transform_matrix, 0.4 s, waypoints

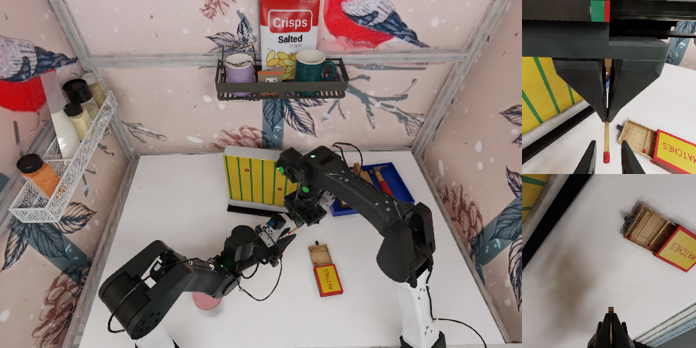R 322 -46 151, -5 7 -100, -82 -57 0, 3. L 299 -16 136, 55 -80 -23, -83 -56 0, 24. Camera -121 64 888, 65 0 -76, -2 -100 -1
right matrix: 0.565 -0.824 -0.048 0.322 -0.820 -0.567 0.074 -0.046 -0.088 -0.002 -0.996 0.151; gripper: 0.003
left matrix: 0.134 -0.827 0.546 0.299 -0.189 -0.563 -0.805 -0.016 0.973 0.004 -0.232 0.136; gripper: 0.024

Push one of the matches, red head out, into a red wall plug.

right matrix: 0.565 -0.824 -0.054 0.322 -0.821 -0.567 0.069 -0.046 -0.088 0.005 -0.996 0.148; gripper: 0.000
left matrix: 0.132 -0.828 0.546 0.299 -0.187 -0.561 -0.806 -0.017 0.973 0.004 -0.229 0.137
